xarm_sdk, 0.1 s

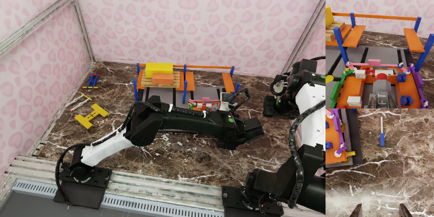R 239 -347 209, 41 -1 -91, -1 -100 1, 41. L 285 -173 155, 95 12 -28, 14 -99 5, 14. Camera -278 -32 746, 67 10 -74, 15 -99 0
right.set_servo_cartesian([239.4, -346.9, 208.8, 179.5, -24.5, -0.3])
right.set_gripper_position(364)
left.set_servo_cartesian([284.5, -173.2, 154.8, 169.9, -73.8, 18.0])
left.set_gripper_position(124)

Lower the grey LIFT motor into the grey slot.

right.set_servo_cartesian([239.6, -347.1, 208.9, 179.4, -24.5, -0.3])
right.set_gripper_position(376)
left.set_servo_cartesian([292.4, -174.3, 135.0, 180.4, -75.4, 8.3])
left.set_gripper_position(0)
